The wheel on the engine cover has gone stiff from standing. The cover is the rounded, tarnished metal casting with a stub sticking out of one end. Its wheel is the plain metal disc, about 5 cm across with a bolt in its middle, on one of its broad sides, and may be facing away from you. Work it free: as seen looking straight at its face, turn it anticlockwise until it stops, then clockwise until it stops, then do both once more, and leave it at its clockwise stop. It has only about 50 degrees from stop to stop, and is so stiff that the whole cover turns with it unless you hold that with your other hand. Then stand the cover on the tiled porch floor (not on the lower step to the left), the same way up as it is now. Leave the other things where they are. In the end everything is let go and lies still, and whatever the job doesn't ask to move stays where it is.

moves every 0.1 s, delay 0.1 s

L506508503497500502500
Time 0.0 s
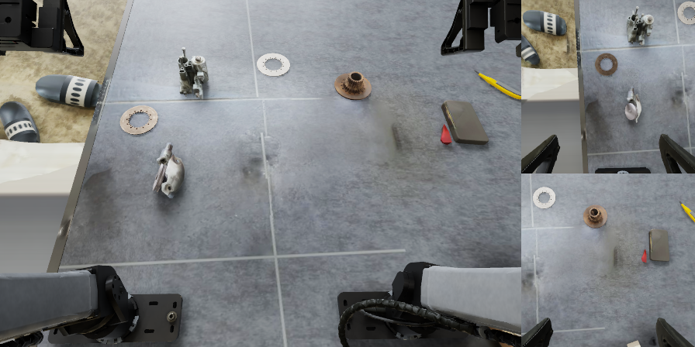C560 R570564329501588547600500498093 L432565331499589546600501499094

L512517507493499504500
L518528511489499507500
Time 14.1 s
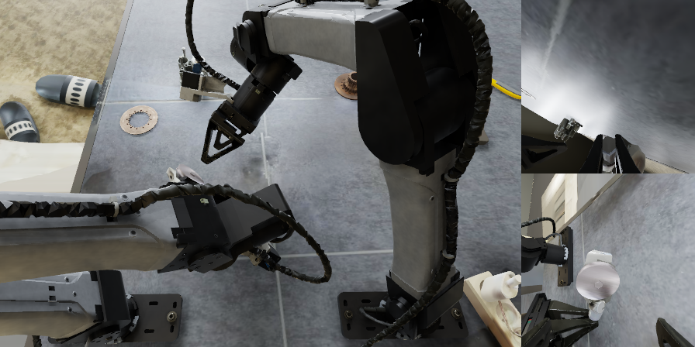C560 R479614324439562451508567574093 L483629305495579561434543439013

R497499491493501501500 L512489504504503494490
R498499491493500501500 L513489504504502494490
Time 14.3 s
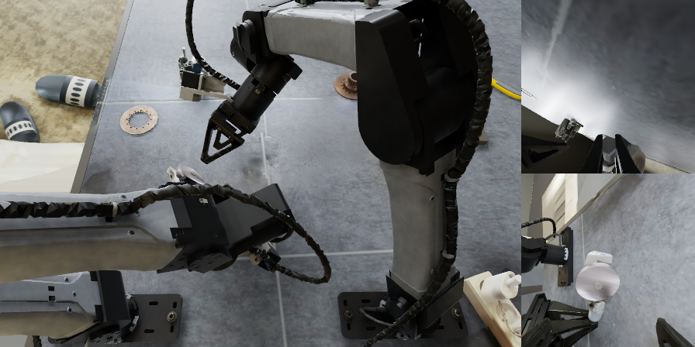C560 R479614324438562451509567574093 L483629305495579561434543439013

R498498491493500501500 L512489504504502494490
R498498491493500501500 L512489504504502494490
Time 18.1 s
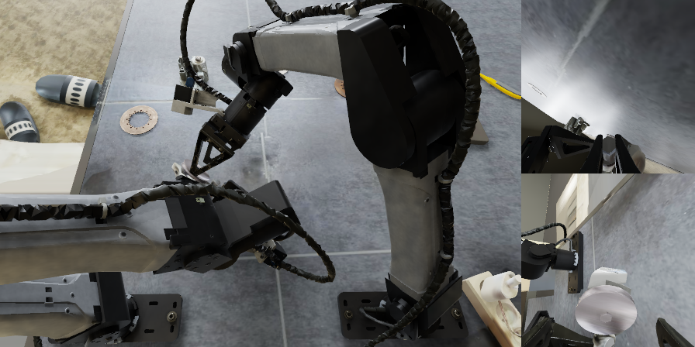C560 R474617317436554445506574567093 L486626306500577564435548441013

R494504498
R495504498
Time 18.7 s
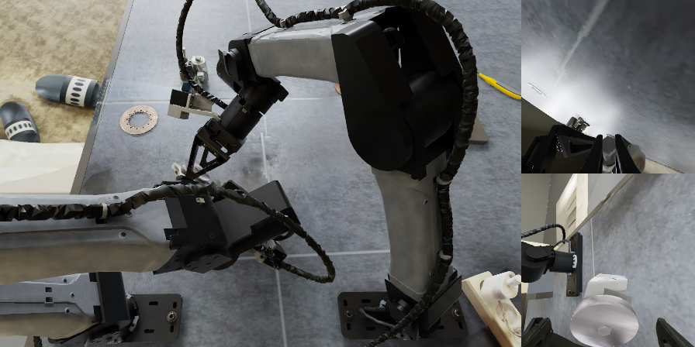C560 R472618317436554446506574567093 L486626306500577564435548441013

hold
R500500499500500501460
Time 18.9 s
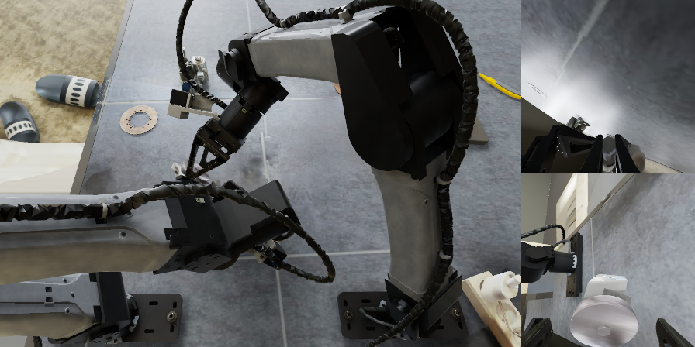C560 R472618317436554446506574567093 L486626306500577564435548441013

R500500500500500501460
R500499500500500501460
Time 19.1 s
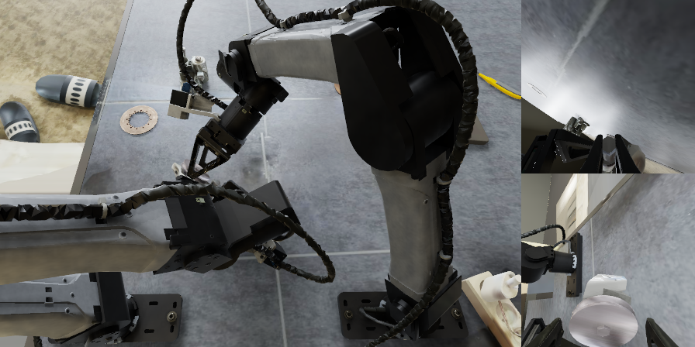C560 R472618316436554446506574567056 L486626306500577564435548441013

R500499500500500501460
R500499500500500501460
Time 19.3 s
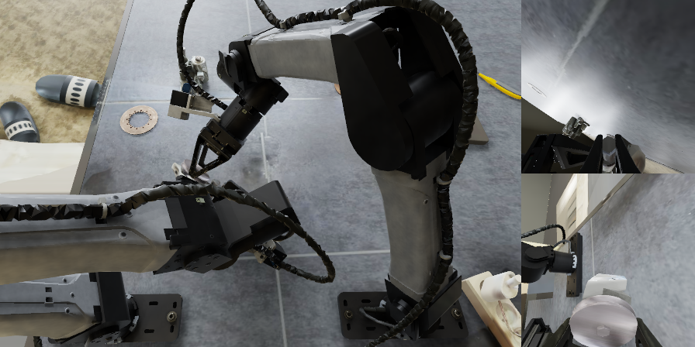C560 R472618316436554446506574567055 L486626306500577564435548441013

R500499500500500501460
hold
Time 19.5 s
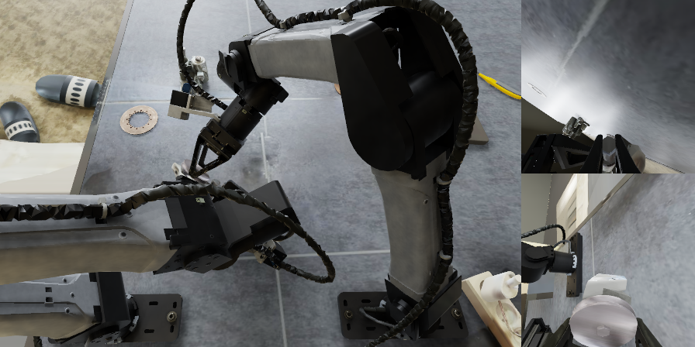C560 R472618316435554446506574566055 L486626306500577564435548441013

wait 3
R500499500509493507490
R500499500517486514490
R500499500528477523490
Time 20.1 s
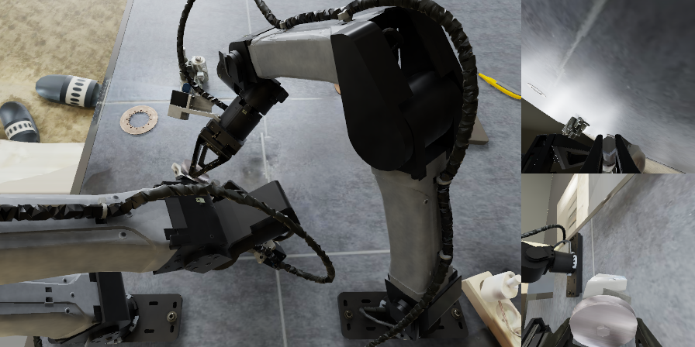C560 R472618316435554446502572569055 L486626306499577564435548441013

R500499500535471530490
R500499500535471530490
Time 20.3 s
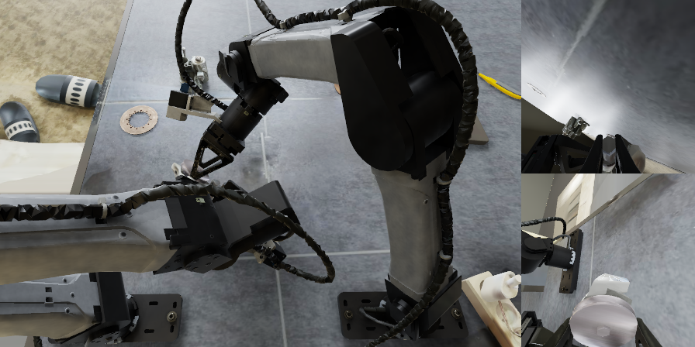C560 R472618317435553446491565575055 L486626306499577564435548441013

R500499500532474527490
R500499500523481519490
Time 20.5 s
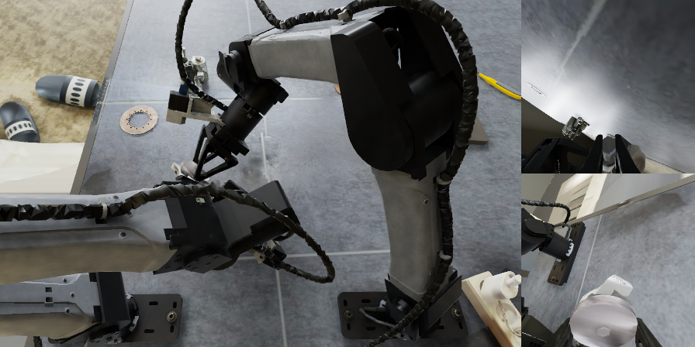C560 R472618317435553446474551582055 L486626306499577564435548441013

R500500500517487513490
R501503502506497501490
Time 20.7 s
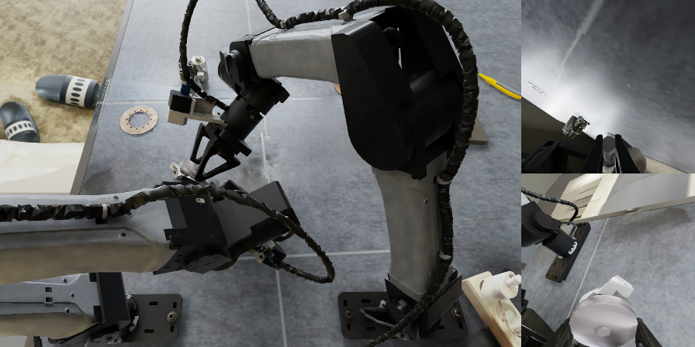C560 R472617316434550444464545582055 L486626306499577564435548442013

R501505503497505491490 L502501500
R501506503485514481490 L502501500
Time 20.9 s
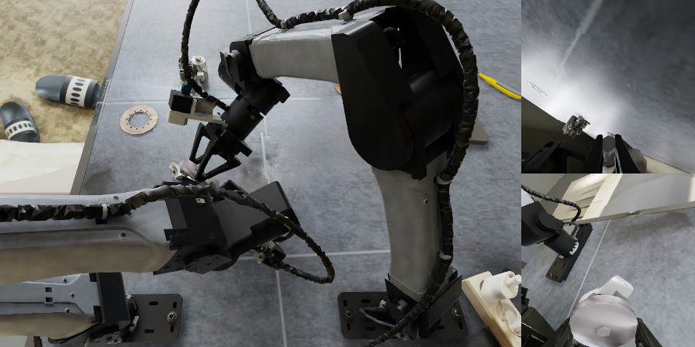C560 R472616316434550444464544582055 L486626306499577564434548442013

R501506503474523472490 L502501499
R501505503466529465490 L503501499
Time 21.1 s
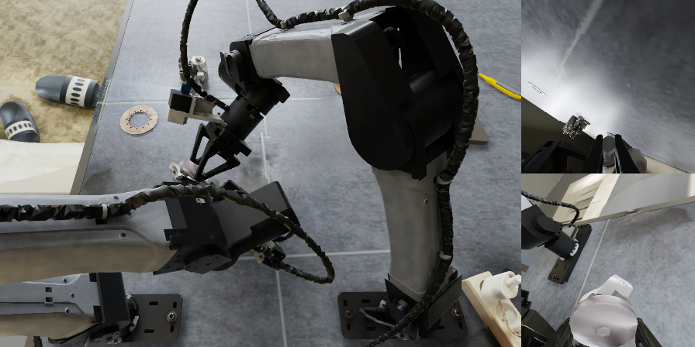C560 R472617316434550444474555580055 L486626306499577564434548442013

R501505503462532462490 L503501499
R501505504460534460490 L502501500
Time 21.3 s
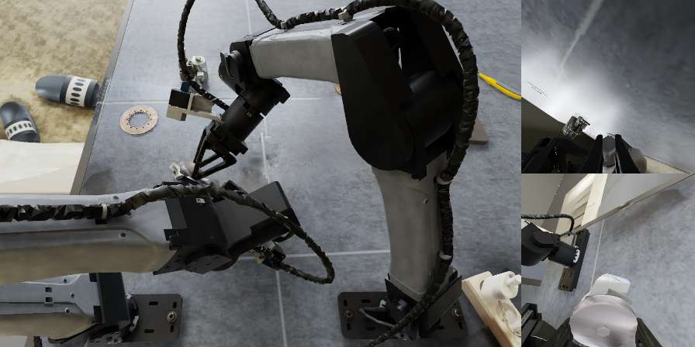C560 R472617316434550444494571570055 L486626306499577564434548442013

R501505504459535459490 L502501500
R500505504464531463490 L502501500
